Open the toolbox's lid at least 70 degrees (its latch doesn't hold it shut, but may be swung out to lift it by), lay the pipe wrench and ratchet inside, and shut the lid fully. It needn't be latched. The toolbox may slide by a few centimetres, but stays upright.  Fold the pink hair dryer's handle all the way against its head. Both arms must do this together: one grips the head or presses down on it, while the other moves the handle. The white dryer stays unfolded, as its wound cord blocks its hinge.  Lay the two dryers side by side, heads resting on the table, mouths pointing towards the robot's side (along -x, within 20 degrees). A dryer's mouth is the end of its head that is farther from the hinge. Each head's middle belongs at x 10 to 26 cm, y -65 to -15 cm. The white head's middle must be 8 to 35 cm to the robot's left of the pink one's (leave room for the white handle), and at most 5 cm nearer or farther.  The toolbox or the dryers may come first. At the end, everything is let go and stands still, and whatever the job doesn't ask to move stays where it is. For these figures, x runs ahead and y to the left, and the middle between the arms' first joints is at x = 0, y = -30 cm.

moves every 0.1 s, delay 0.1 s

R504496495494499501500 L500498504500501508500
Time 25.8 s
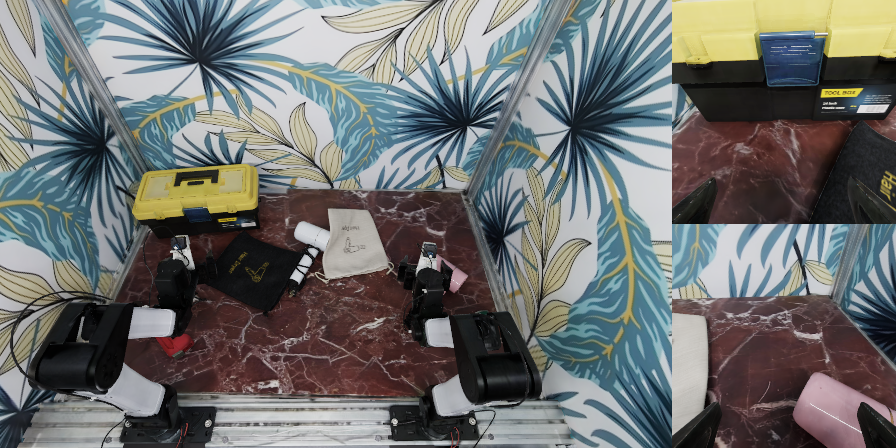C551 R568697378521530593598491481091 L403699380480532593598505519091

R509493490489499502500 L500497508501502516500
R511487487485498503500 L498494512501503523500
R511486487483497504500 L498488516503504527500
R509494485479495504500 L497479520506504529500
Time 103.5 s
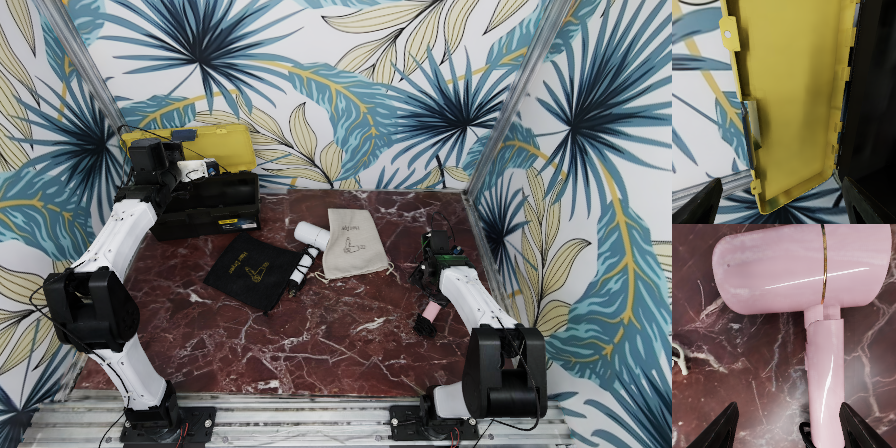C551 R571704358517594531577507436067 L399646425488532594503595468084

R510505483493503495500 L491481532514496501495
R511505483493503495500 L491480527512497500500
R511505483493503495500 L492477522512497500500
R511505483493503495500 L493477518511497500500
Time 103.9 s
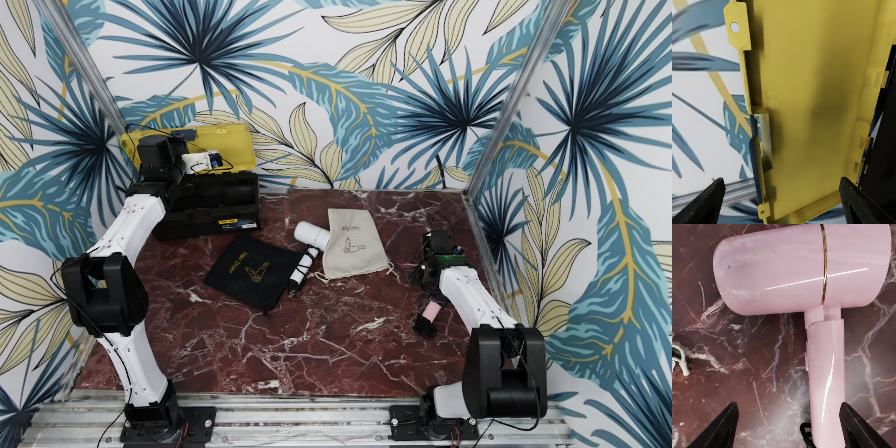C551 R571704358517594531577507436067 L398647434487526596502596474080

R511505483493503495500 L493479515510497500500
R511505483493503495500 L493483513509497500500
R509505483493503496500 L493484513508498500500
R507505486494502497500 L493484513508498500500
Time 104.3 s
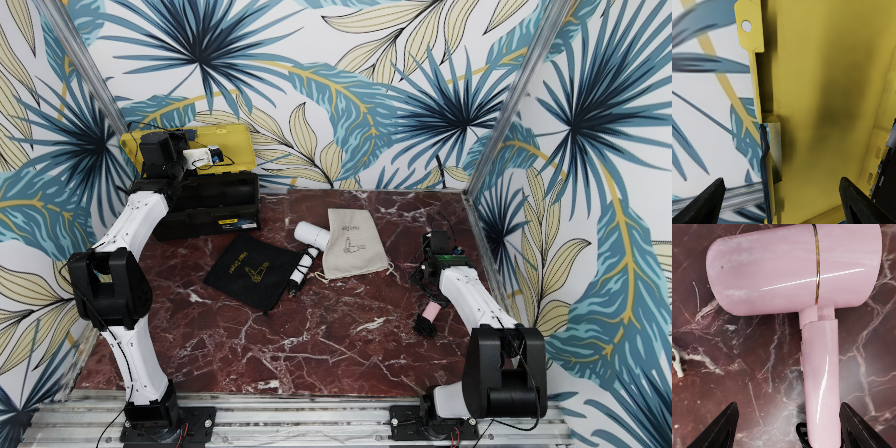C551 R572704356520594528576503435067 L398647438487523596502597477080

R504504489496501498500 L493484513508497500500
R503503493497501499500 L493484509507497500500
R502502494 L493484506507497500500
R502501495 L493483504507497500500
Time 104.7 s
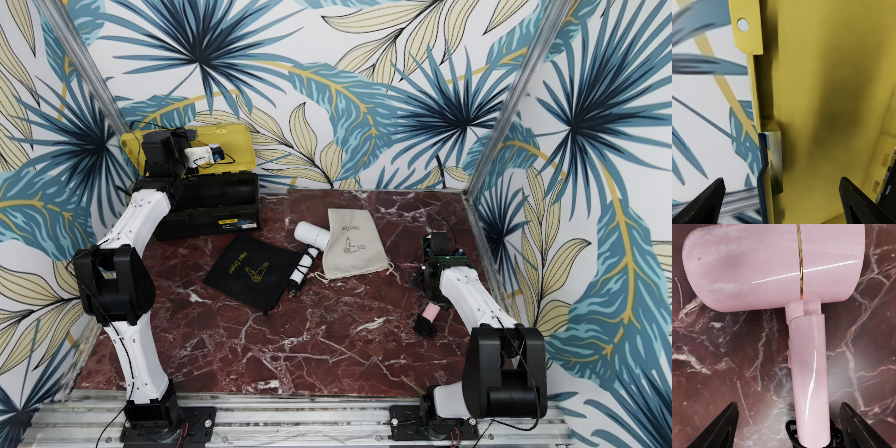C551 R573705355521594526576501435067 L398647440487522597502598478080

R502502495 L493482504507497500500
R502501496 L494483504506498500500
R501501496 L494484504506498500500
R501501496 L493484504506497500500
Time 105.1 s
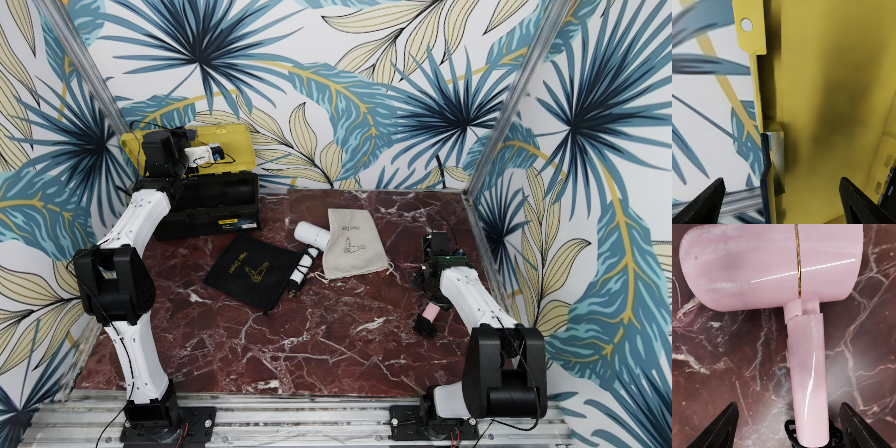C551 R573705354521594526575501434067 L398646440486521597502598479080

R501501496 L493486503505497500500
R501501496 L493486503505497500500
R501501496 L493486503505497500500
R501501497 L494486503505497500500
R501501498 L494486503505498500500
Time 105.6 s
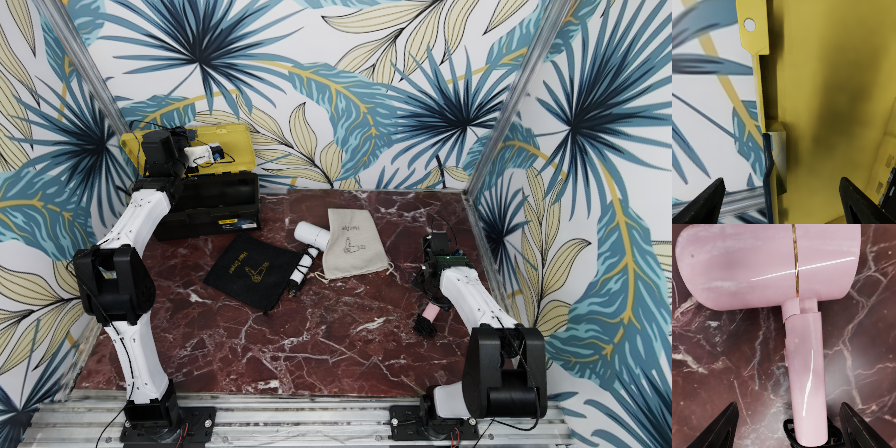C551 R573705354521594525575500434067 L398646440486521597502598479080

R501501498 L494486504505498500500
L494486503505498500500
L493486503505497500500
L493487503505497500500
L493487503505497500500
R508511498500494500500 L493487504505497500486
R515521498500489500500 L493488505505497500486
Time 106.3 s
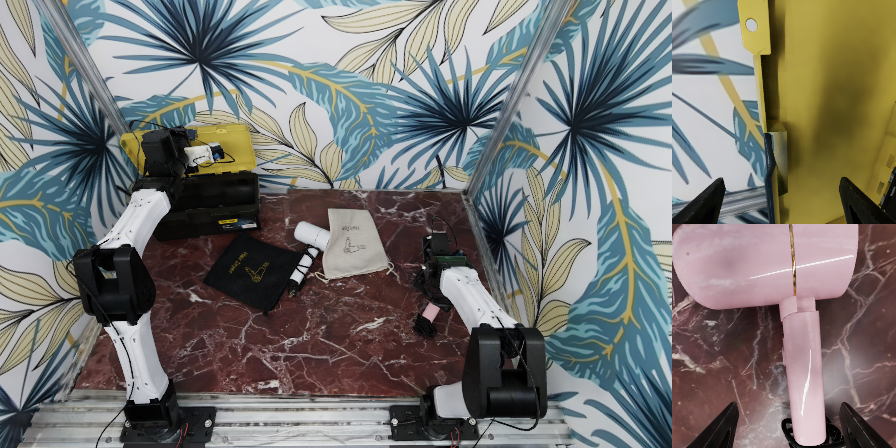C551 R574706353522595524575500434067 L398646440486521597502598479074

R515526502501488500500 L493489507505497500479
R508522511503487501500 L493489507505497500486
R502518519505489501500 L493489507505497500479
R499519520504491502500 L493488507505496500486
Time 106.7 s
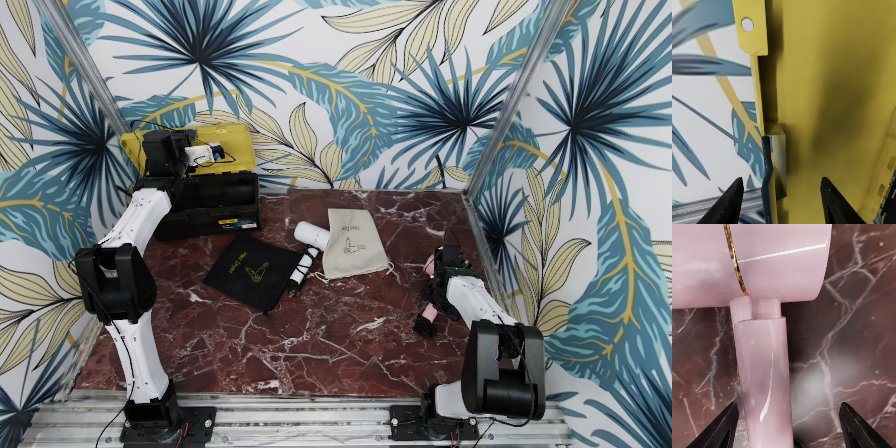C551 R580714351522595523579496439067 L398647441486521597502598479047

R497513516504493502500 L493487506505496500493
R497506513504495502500 L493487504505497500500
R496501511504496502460 L493488503505497500460
R496499509503497502460 L494488503505497500460
